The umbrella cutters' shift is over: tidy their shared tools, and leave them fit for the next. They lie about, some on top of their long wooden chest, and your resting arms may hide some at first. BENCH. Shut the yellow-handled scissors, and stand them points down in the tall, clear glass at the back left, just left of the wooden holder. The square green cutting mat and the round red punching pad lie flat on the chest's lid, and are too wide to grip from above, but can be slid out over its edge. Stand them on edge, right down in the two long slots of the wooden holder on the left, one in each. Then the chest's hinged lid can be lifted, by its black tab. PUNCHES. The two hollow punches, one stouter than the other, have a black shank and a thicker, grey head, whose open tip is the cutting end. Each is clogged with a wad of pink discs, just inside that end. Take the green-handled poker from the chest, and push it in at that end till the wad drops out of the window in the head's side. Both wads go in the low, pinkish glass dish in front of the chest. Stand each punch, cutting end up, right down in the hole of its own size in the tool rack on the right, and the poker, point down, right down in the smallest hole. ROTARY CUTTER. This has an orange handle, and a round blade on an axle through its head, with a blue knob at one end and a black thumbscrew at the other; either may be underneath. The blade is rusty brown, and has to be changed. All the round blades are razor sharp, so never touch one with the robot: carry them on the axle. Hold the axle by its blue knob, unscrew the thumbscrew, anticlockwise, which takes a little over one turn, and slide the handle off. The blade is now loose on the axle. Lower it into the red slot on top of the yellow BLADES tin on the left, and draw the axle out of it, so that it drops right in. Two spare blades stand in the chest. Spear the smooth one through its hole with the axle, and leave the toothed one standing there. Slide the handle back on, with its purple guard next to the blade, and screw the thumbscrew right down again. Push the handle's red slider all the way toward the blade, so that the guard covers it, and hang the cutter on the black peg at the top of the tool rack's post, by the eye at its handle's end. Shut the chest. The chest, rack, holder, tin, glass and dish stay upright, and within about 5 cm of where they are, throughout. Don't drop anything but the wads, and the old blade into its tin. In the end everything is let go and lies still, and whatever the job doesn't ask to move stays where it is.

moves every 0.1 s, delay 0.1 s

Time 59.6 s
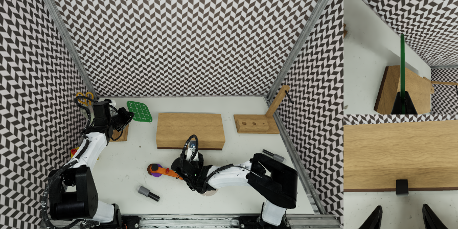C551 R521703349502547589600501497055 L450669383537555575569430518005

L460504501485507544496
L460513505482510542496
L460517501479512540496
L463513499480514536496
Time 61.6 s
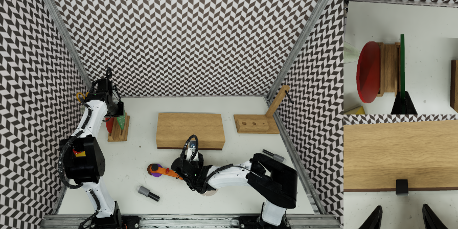C551 R521703349502547588600501497055 L431680391499588547600499504005

L493497497
L493496496
L495496497
L498495498
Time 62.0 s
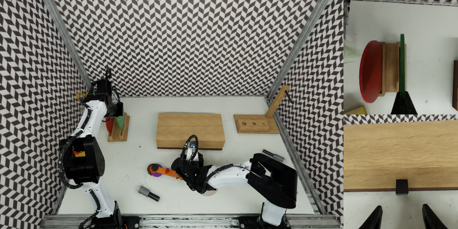C551 R521703349502547588600501497055 L430680391498588547600500505005

L500494499
L501493499
L501493499
L501494500
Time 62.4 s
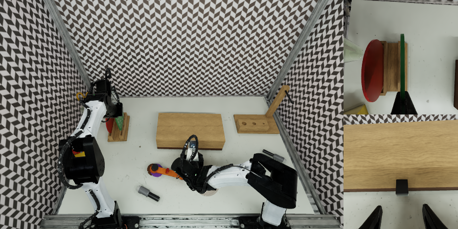C551 R521703349502547588600501497055 L429680391497588547600500505005

L501497500
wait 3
L501501502
L500502503
L500504503
L501506502
L500508502
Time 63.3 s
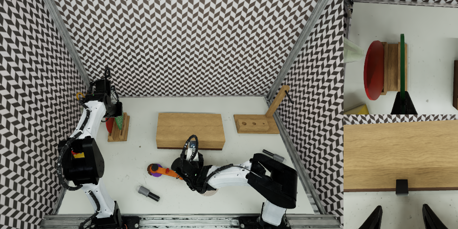C551 R521703349502547588600501497055 L429679391497588548600500505005

L500511501
L501511501
L500510502
L500510502
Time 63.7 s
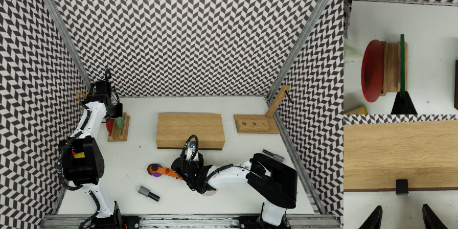C551 R521703349502547588600501497055 L429681391497588548600500505005

L500511502
L501512500
L501511500
L501508500
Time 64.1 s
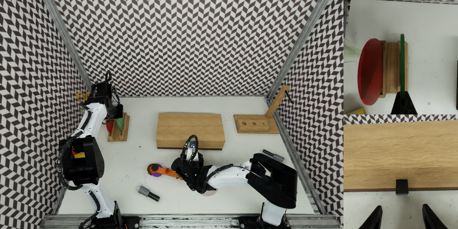C551 R521703349502547588600501497055 L429684390497588548600500505005

L500504501
L500502501
L500501501
hold
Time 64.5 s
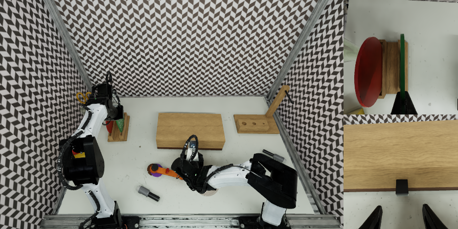C551 R521703349502547588600501497055 L429684391497588548600500505005

hold
L500502502
L500503504501500500496
L500507504
L500511503
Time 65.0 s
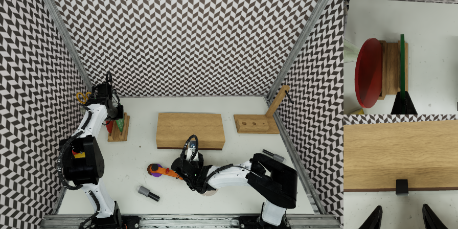C551 R521703349502547588600501497055 L429684391497587549600500505005

L500515501
L500517500
L500515499499500500496
L500511500
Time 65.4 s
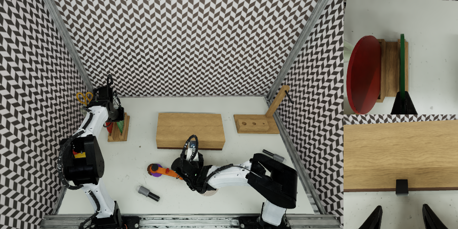C551 R521703349502547588600501497055 L429689390497588548600500505005

L500506501
L500504502
L500503501
L500504500
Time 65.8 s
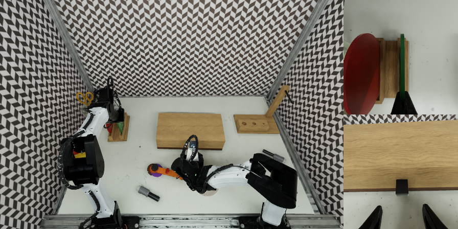C551 R521703349502547588600501497055 L429690391497587549600500505005

L500504500
L500504500
L500503500
L500504500
L500503500
L500503500
L500503500
L500503500
L500503500
R498500506501500501500 L500503500498500500521
R496501512501499501500 L500503500498500499521
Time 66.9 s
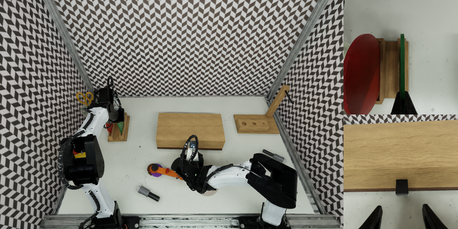C551 R521703349502547588600501498055 L429690391497587549600500505008

R498504519 L501503498498500499517
R499506524501500502500 L501503496497500499500
R497505523 L501498492497500499500
R494504520501499503500 L502494487496500499500
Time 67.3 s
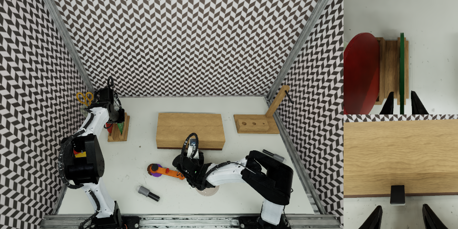C551 R523707355505546588600499495055 L429691391497588548600500505024

R492501516501498503500 L502483485497500499500
R491499515501498503500 L501471483499500499500
R491496513501498504500 L501463486502500500500
R490494510501499504500 L501459489505500500500
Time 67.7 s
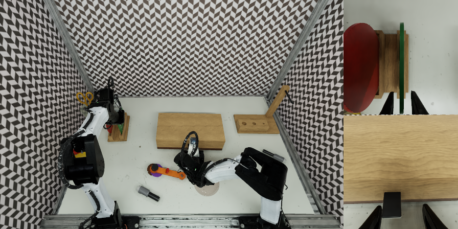C551 R524710358506547588600497495055 L429689387498590544600500505024

R490493507501499505500 L500467492505500500500
R490493506501498504500 L500478494
R491494505501498504500 L500486495
R491494505501498504500 L500488495
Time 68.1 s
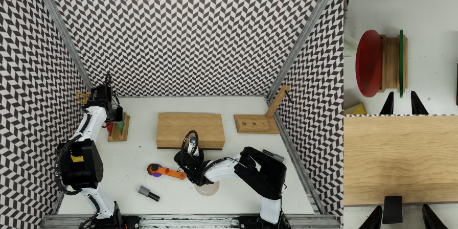C551 R524709359506547588600498495055 L430684387497588547600500505024

R492495505501499504500 L500487496
R495496504 L500487496
R497498502 L500487497
R500500500 L500489498
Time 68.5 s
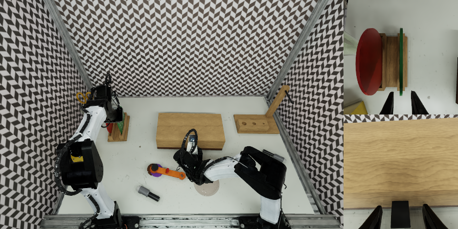C551 R522708360503546589600501496055 L430683386497588547600500505024

L500493499
hold
L500502500
L500503500
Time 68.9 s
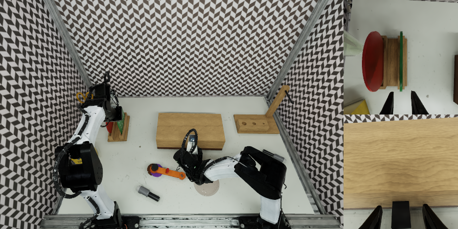C551 R522708360503546589600501496055 L430680385497587548600500505024

L500502500
L500502500
L500502500
L500502500
L500502500
L500502500
L500502500
R500500500500500499495 L500502500
R501501500500500499495 L500502500
R500500500500500499492 L500502500
R500500500500500499492 L500502500
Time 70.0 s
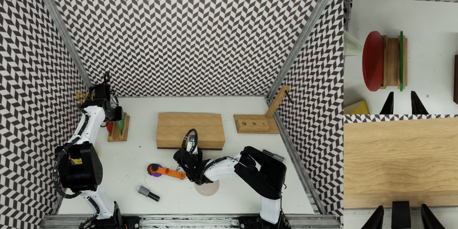C551 R522708360503546589600501496050 L429680385497588548600500505024

R500501500500500499492 L500502500
R500500500500500500492
R500500500500500500492
R500500500500500500492 L500502500
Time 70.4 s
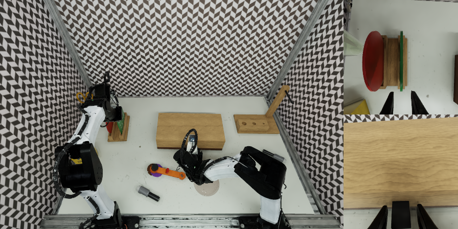C551 R522708360503546589600501496037 L429680385497588548600500505024

R500500500500500500492
R500500500500500500492
R500500500500500500492
R500500500500500500492
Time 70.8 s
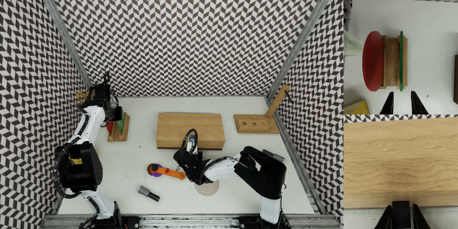C551 R522708360503546589600501496026 L429680385497588548600500505024

R500500500500500500492
R501500500500500499492
R501500500500500499495
R501500500500500500495
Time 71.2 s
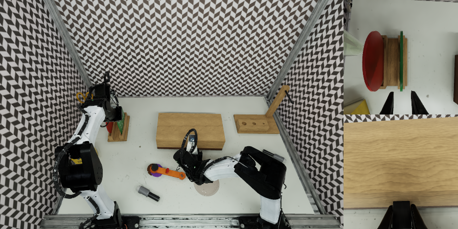C551 R521708360502546589600501496022 L429680385497588548600500505024

R501500500500500499506
hold
hold
hold
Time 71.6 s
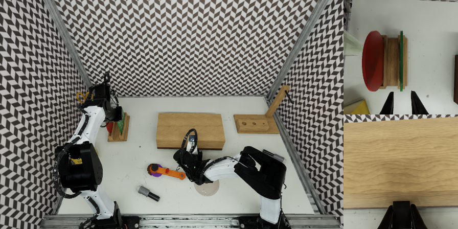C551 R521708360502546589600501496022 L429680385497588548600500505024

R502499499
R503499499499500498500
R504495499498500497500
R504492499498500496500
R505484501498500496500
R505475503498499497500
R505465506499499497500
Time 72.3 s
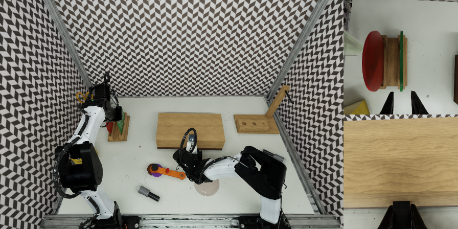C551 R521708360503548588600500496022 L429680385497588548600500505024

R504458509500499497500
R504451514502499497500
R504445518503500498500
R504440524505500499500
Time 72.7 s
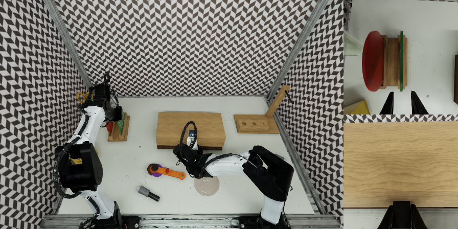C551 R521703361502553585600499498022 L429680385497588548600500505024

R504437530507500499500
R503435535509501500500
R503436538510501502500
R502438541510501503500
